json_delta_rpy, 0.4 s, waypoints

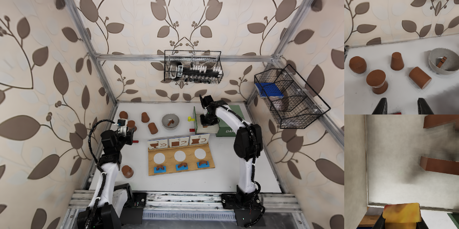R 436 -159 107, 21 4 -98, 8 -100 -2, 28. L 325 309 212, 92 -21 -34, -22 -98 0, 35. Camera -124 55 898, 63 1 -77, 1 -100 -1

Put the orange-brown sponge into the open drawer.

{"right": {"position": {"x": 5.3, "y": 4.0, "z": -22.4}, "rotation": {"roll": -0.8, "pitch": 1.0, "yaw": -0.2}, "grip": 0.26}, "left": {"position": {"x": 0.0, "y": 0.3, "z": 0.1}}}
